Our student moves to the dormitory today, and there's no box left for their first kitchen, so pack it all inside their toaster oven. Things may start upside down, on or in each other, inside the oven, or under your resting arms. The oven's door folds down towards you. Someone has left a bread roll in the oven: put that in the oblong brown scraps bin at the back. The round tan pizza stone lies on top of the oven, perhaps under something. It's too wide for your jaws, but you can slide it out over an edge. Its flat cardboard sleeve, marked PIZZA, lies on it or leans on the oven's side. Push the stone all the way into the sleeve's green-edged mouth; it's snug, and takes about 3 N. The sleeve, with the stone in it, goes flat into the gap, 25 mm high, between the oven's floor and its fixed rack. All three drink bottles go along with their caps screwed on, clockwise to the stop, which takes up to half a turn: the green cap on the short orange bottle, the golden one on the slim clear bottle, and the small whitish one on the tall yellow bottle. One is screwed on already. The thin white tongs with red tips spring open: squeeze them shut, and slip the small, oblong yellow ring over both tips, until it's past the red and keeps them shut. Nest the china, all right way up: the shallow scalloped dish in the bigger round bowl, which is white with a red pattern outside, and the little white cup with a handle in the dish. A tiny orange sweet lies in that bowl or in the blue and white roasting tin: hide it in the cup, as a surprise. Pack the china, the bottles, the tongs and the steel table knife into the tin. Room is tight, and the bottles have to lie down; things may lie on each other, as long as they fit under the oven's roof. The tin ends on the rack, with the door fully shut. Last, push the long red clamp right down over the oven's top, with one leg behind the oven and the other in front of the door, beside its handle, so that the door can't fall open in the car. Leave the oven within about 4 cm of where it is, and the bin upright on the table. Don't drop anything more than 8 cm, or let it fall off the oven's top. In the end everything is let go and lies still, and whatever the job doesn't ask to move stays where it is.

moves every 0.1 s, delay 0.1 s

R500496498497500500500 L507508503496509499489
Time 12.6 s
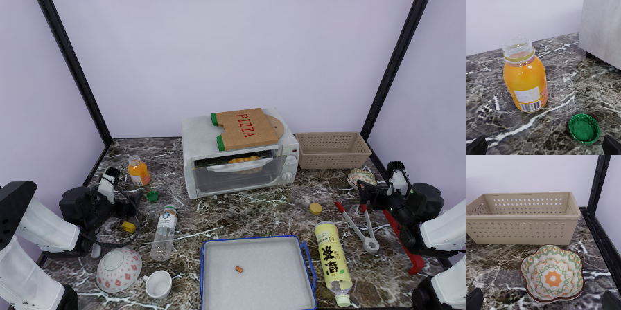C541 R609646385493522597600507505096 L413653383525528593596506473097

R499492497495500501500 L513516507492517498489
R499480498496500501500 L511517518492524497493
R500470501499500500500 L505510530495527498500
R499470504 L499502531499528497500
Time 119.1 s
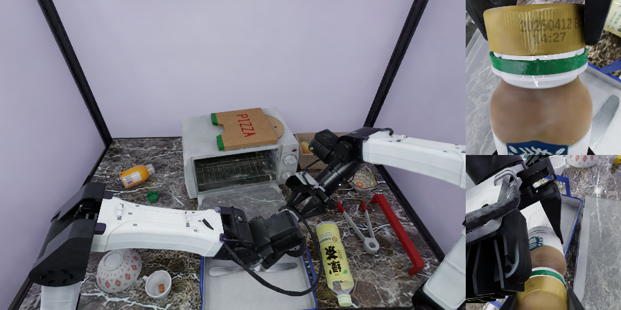C541 R534631342430561464469519593038 L521647336532574559564529429050

R497503498444546473500 L501496501
R497503497442548472500 L501497501
R497503497440549471500 L500497501
R497502497439549471500 L500497501
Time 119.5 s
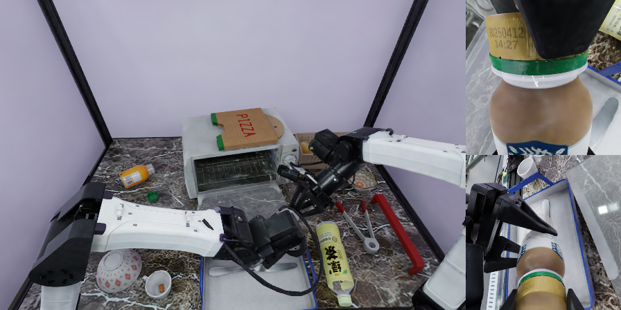C541 R534631343429561465519564574038 L521647336532574559564529429050

R497502497439549471500 L500497501
R497502497438550470500 L500497501
R497502497437550470500 L500497501
R497502497437551470500 L500497501
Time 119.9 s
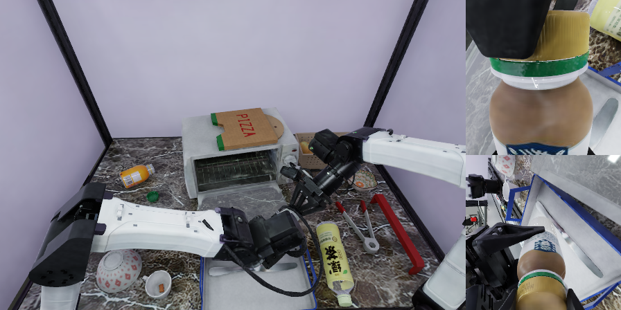C541 R534632343429562466560578516038 L521647336532574559564529429050

R497502497436551470500 L500497501
R497502497434552469500 L500497501
R497501496431554469507 L499497501
R496500495429555470500 L499497502
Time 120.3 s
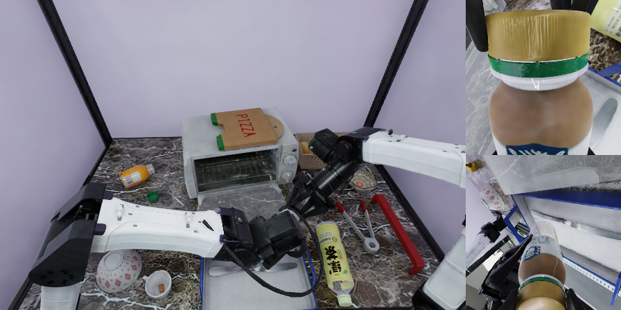C541 R534633345430564468571554455039 L521647336532574559564529429050

R495498494428556470500 L500497501
R494497494427558470500 L500498501
R494497494443544478500
R495499496458531484500
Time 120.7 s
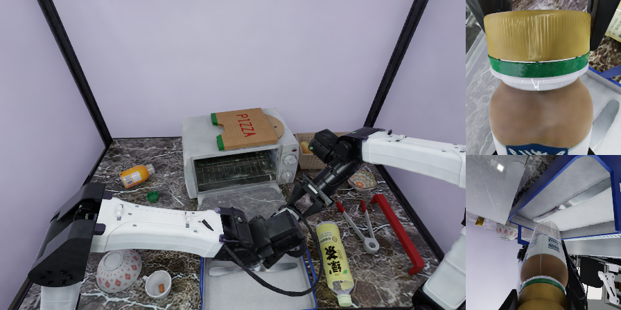C541 R535634345431565468546505412040 L521646336532573560565529430050

R495499495471519490500
R495498495481511496500 L502500498
R498495497486506498500 L502501497
R502493499489503500500 L501501497
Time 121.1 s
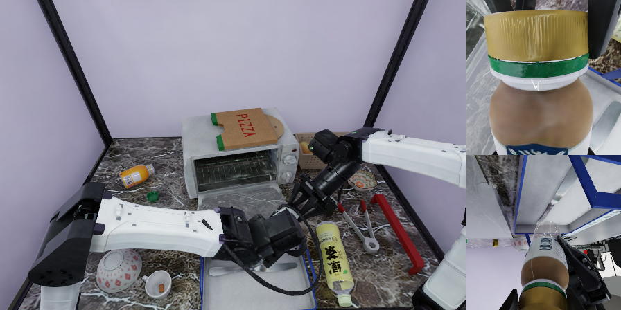C541 R536634344431565467531486406039 L521646337532572561566530431050

R505490501491502500500 L501501498
R508488502491501501500 L500501498
R506490501493501501500 L498502497498502502490
R503492501494501501500 L496504497498502504490
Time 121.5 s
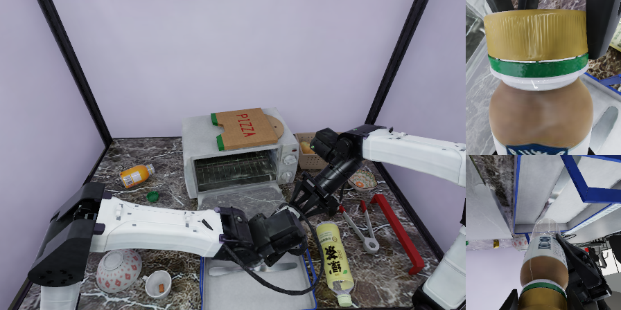C541 R537632344431564466530482406038 L523644337535571562567527431050

R502495500495500501500 L494506496498502505490
R501495501495500501500 L493506497498501505490
R501495501496500501500 L493506497498501505490
R501495502496501502500 L493506498498500505490
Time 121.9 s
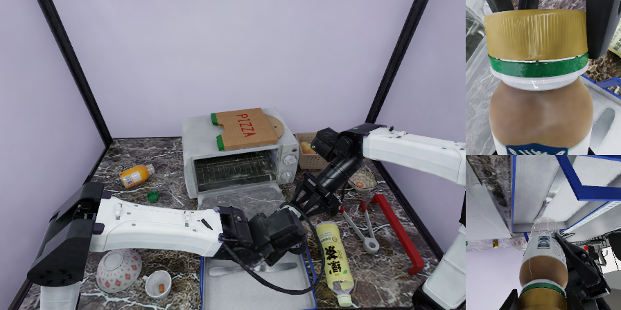C541 R537632344432564464531481407038 L523644337535571561566527430050

R501495502497501502500 L493506498499500505490
R501496501 L494507498499500504490
R501497502 L494508498499500504490
R501498502 L494509498499500504490
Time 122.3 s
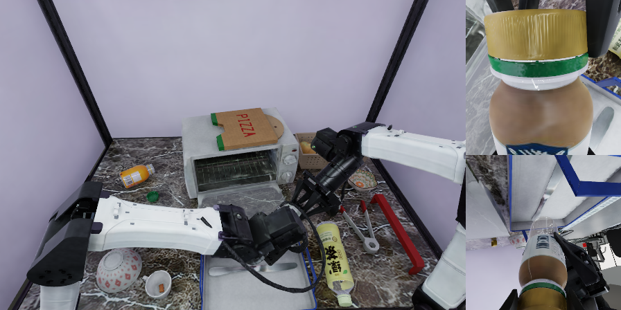C541 R537632344431562463531479407038 L523643337535572560566527430050

R501498502 L494509498499500504490
R501498502 L495508498499500503490
R501498502 L495508499499500503490
R500499502 L495508499499500503490
R500499501 L495508499499500503490
L495508498499500503490
L495508499499500503490
L495508499499500503490
L495508498499500503490
L495508498499500503490
L495507499499500503490
R500499501500500500526 L495507499499500503490
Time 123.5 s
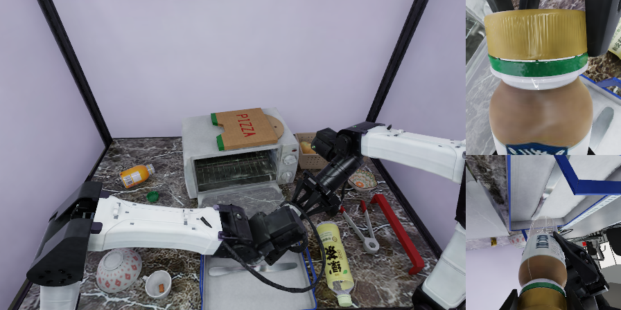C541 R537631344431562462531478407038 L523643337535572560566527430050

R500499501500500500526 L495507498499500503490
R500500500501499500517 L500503500
R497502494501497500500 L517487504502499491490
R497503492501496499500 L523482506503499488490
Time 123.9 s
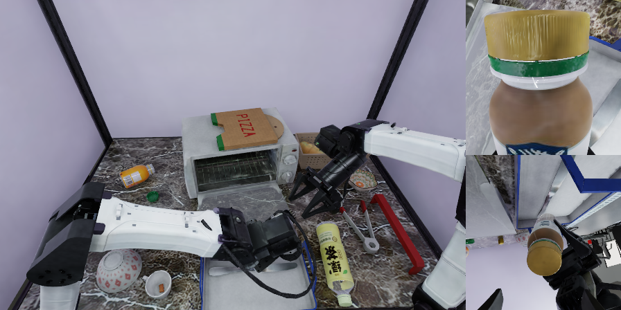C541 R539630347429561465527478406063 L516650335525578557561533428050

R497503492501496499500 L523482506503499488490
R497503493501497499500 L522483506503499488490
R499503496 L519485505503499489490
R510497497498499498500 L514490504502499492490
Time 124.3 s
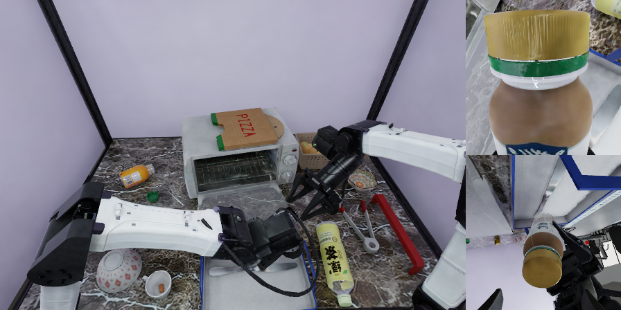C541 R537630345430561463529478407063 L519647336530576558563530428050

R520491498495499497500 L508494503502499495490
R527485504497499497500 L504496502
R531481514501500497500 L501498502
R531486517508497498500
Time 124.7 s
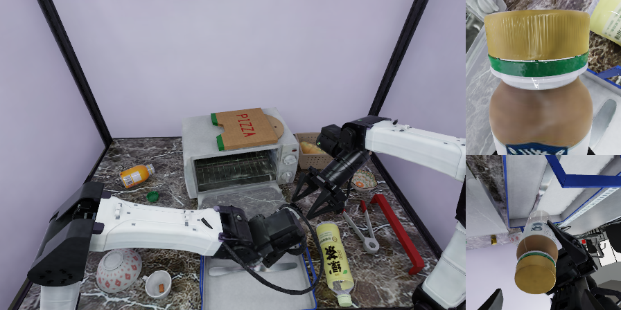C541 R542625346430561463530478407063 L522645336534573559564528429050

R529493515513494497500 L498501500
R527500510517490496500 L500504492491497499490
R525503507521488496500 L503506484481495496490
R524504506525487495500 L510503479471490490490
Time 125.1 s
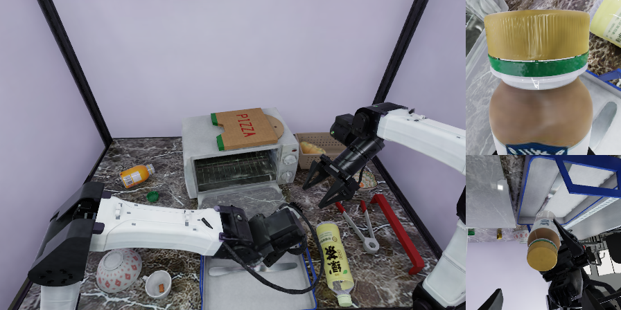C541 R548623350432566467535490407063 L523645336534574558566525429050

R524502505528486495500 L512501476465486485490
R526502505530485495500 L514499475461483482490
R527506507531484494500 L513500477459481481490
R530510510533483492500 L513499478457481481490
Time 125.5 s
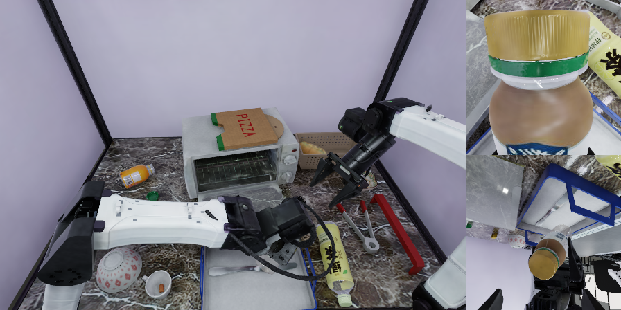C541 R554621349437574476548512413063 L530642330543581540577491436050

R531510513535482490500 L515498478457481481490
R533508515537481489500 L516495477457481480490
R534506516539480487500 L518493477457482479490
R536506517539479485500 L519493479459481479490
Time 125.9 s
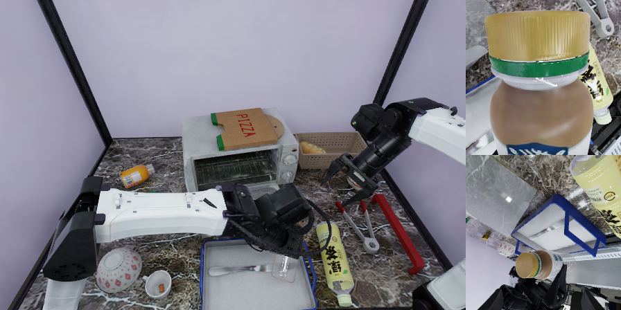C541 R561620350445583491563534430063 L535641325553582521582457462050

R537505518539478483500 L517493482461481480490
R538504520539478481500 L508505484467484486490
R539503521538478479500 L501512486472487491490
R540501521537478477500 L498508490481492494490
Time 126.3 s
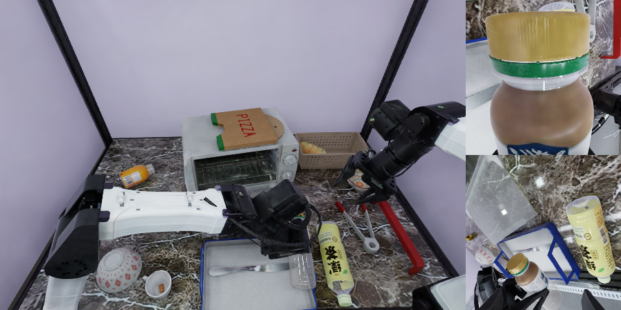C541 R569619351455589511579545459063 L539643321562578508579439492050

R542498521537478475500 L498500493487496495490
R543496522536479472500 L498494496492499496490
R544494521535480470500 L497494497494500497490
R542491521533480469500 L495496497495501498490
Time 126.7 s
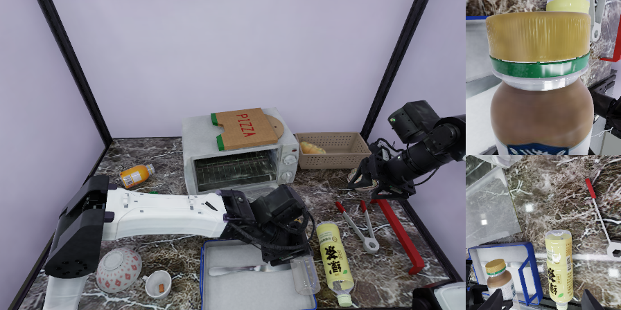C541 R579617351468590531593536491063 L540644320563577506577436500050

R542490520531481468500 L494496498495501498490
R538491518527483471500 L494496498496501498490
R534494516523485473500 L496494498
R525496516517491480500 L499491498
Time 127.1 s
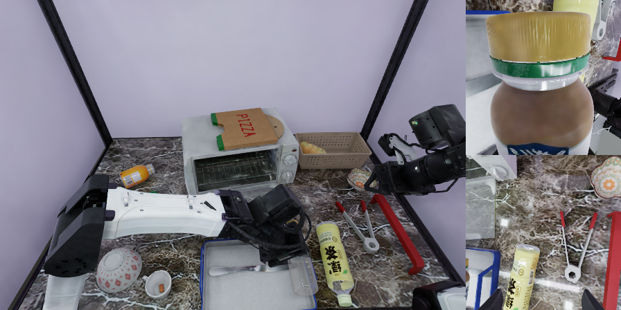C541 R587615351480585548598514516063 L538645320564577502577436503050

R517497517511495486500 L501492498
R511498518508499491500 L500497499
R509499518506501494500 L500502499
R508498517506502496500 L499504500
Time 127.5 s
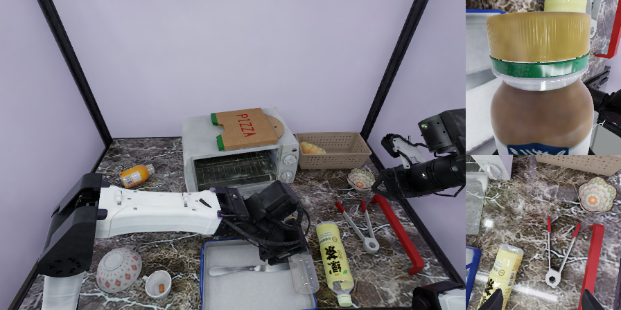C541 R590614351484584552597505522063 L539642319566575502575434502050

R508500517505502496500 L499504500
R507499514504502497500 L499504500
R504498511503502498500 L499504500
R502499507 L500503500
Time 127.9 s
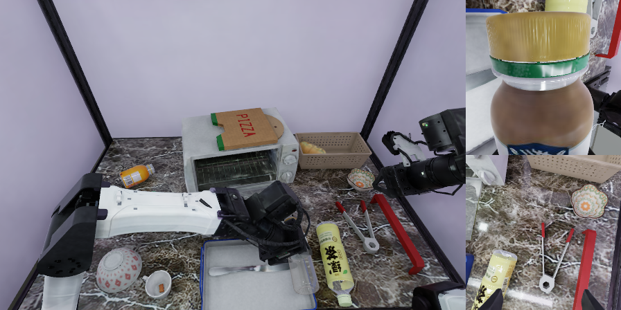C541 R591614354487582556598501521063 L539642319566575502575434502050

R500499503 L500503500
L500503500
L500502500
R499500498 L500502500
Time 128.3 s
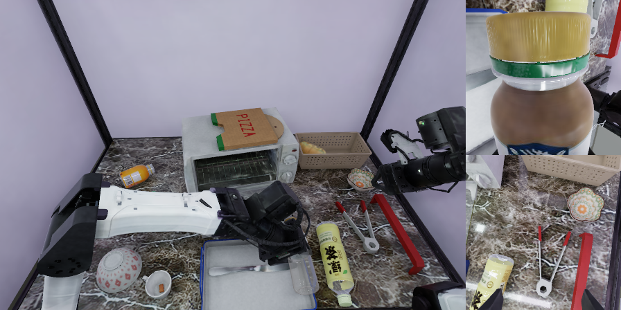C541 R592614356488582556598500521063 L539642319566575502575434502050

L500502500
L500502500
L500502500
L500502500
L500502500
L500502500
hold
L495514499500501508490
L491525499499501514490
L495529500499501515490
L501527501500502513490
L503524501501502509490
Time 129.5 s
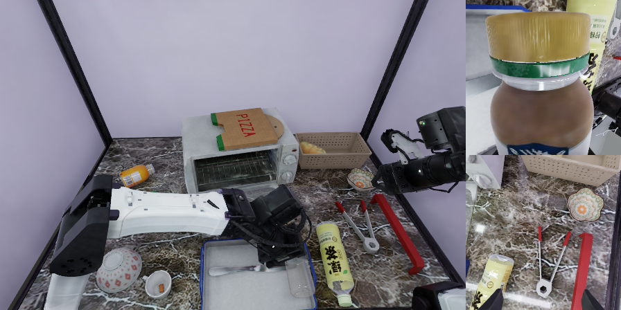C541 R592614356488582556598500521063 L537650319556583500583444504050

L504522500502503505490
L502522499502503503490
L501521499502503502490
L501520498
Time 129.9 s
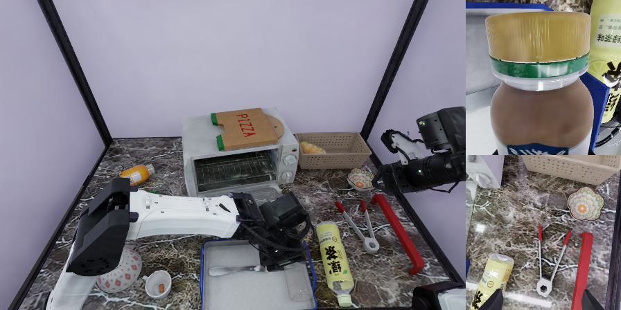C541 R592614355488582556598500520063 L538656320552585500585448504050

L501517498
L500517498
L501516498
L500516498
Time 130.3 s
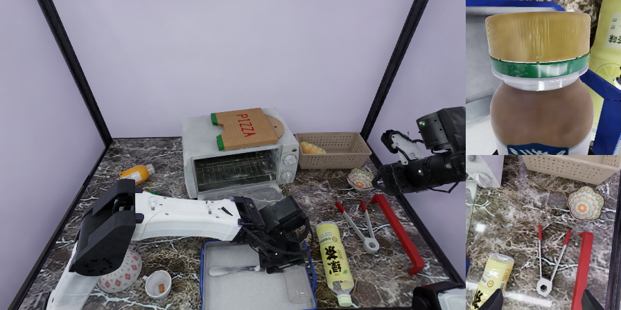C541 R592614355488582556598500520063 L537659320552585500585448503050

L500516498
L500516498501502501490
L500516498
L499515498
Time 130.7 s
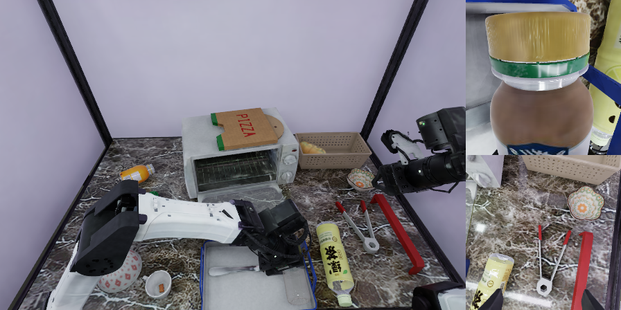C541 R592614355488582556598500520063 L537661320552585500585448503050

L499513497
L499510498
L500508498
L500508498
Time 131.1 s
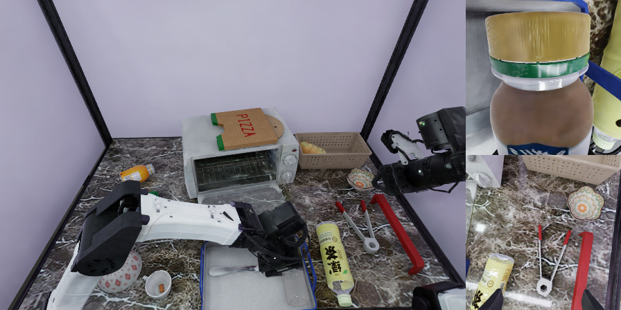C541 R592614355488582556598500520063 L537662320552585500585448503050

L500508498500502502514
L499508498500502502512
L499508498500502502512
L500503498
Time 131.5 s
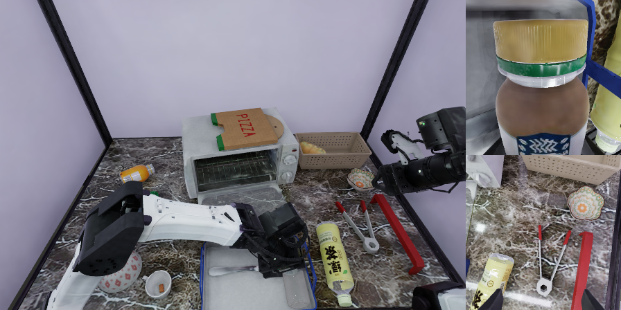C541 R592614355488582556598500520063 L537664320551586500586449503062

L500500498
L501499498
hold
hold
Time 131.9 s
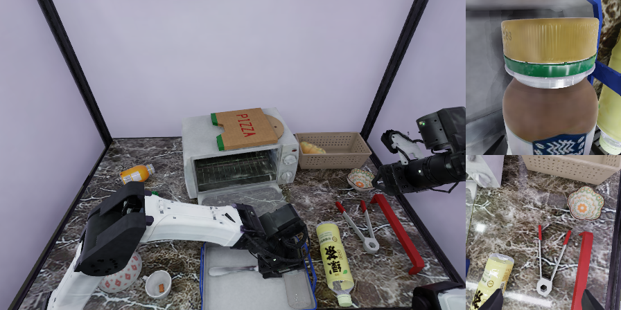C541 R592614355488582556598500520063 L537665320551586500586449502062

hold
hold
hold
L500498501
L501498501
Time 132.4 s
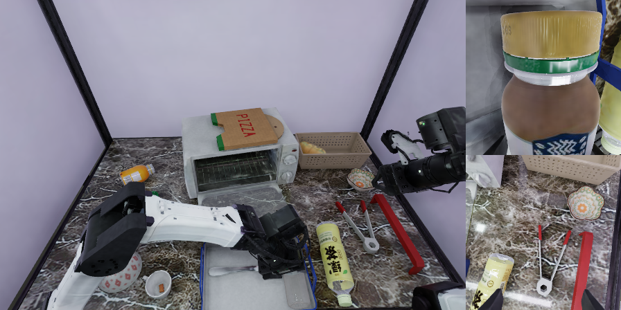C541 R592614355488582556598500520063 L537665319550587500587450502062

L501498501
L501498501
hold
hold
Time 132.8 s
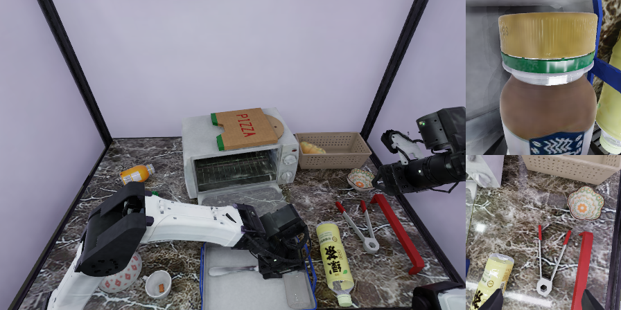C541 R592614355488582556598500520063 L537665319550587500586450502062

hold
L494492500
L487484499500500501500
L480474499
L474463499
L471452500
L469448500
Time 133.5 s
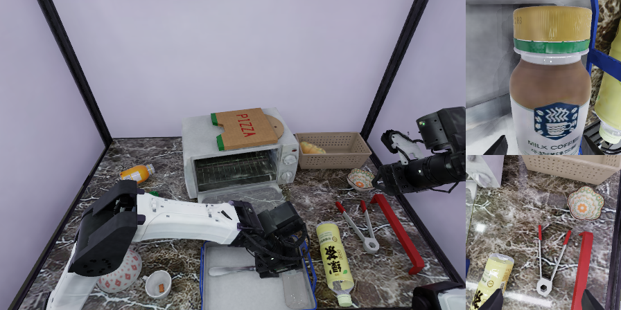C541 R592614355488582556598500520063 L533658318549587499587451501062

L467458500499503500500
L464470501499505502500
L453484508499511505500
L443492512501517507500
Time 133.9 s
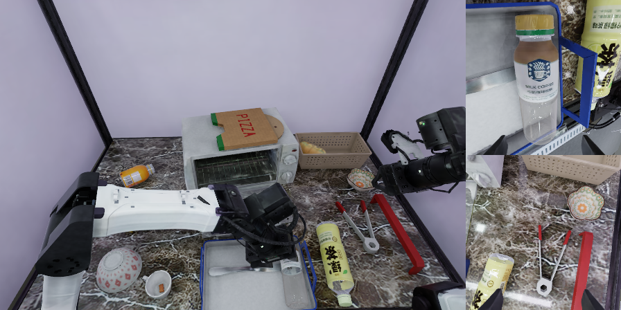C541 R592614355488582556598500520063 L527646319551586499586449497062

L430495518503526508500
L422493522505533508500
L419491523507538508500
L417491521508542508500
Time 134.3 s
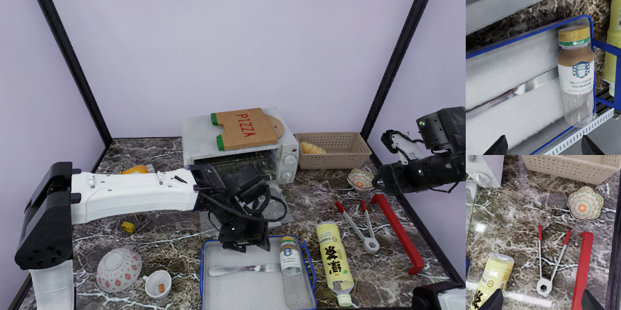C541 R592614355488582556598500520063 L507644328542590492587457476062

L416492518508544508500
L415493516507546508500
L414493516506546508500
L415492516506547508500
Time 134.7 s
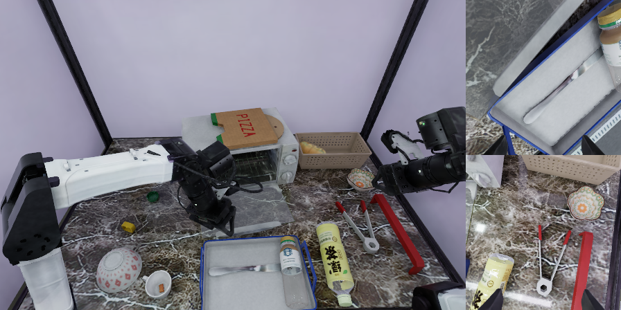C541 R592614355488582556598500520063 L485642339531594487575468442062

L417489517506547507500
L419486519508547507500
L422483524510547506500
L423483526511547505500
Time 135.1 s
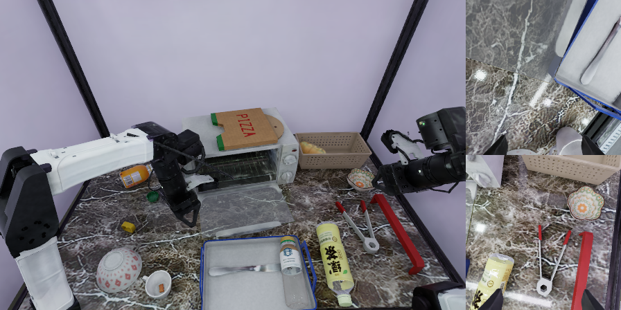C541 R592614355488582556598500520063 L462641348518597483548476416062

L426487532511547505500
L429492537512546506500
L437502545512544506500
L445513550510542506500
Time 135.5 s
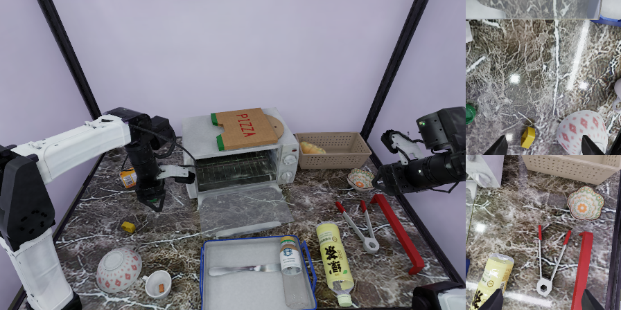C541 R592614355488582556598500520063 L441638362509599490513489401062

L458526553508536506500
L468534557507531505500
L478535553506525504500
L484531550506521503500
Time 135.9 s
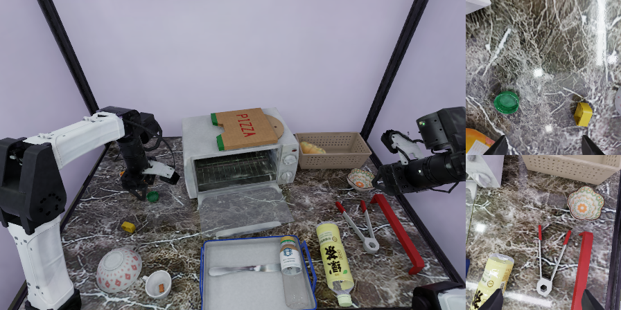C541 R592614355488582556598500520063 L431647378502600494483495402062

L488523540505516502500
L489518532504512501500
L491510519503507500500
L493504510502504500500
